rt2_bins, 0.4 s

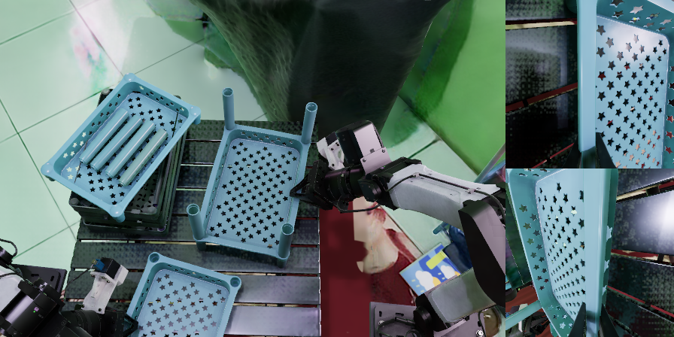R 224 -139 66, 8 71 -70, -8 -70 -71, 11. L -52 144 25, 26 -47 -84, -17 -88 44, 12. Camera -220 -93 988, 47 5 -88, 11 -99 0

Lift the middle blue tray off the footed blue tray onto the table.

0 128 128 128 128 128 128 255 129 129 129 129 129 128 159
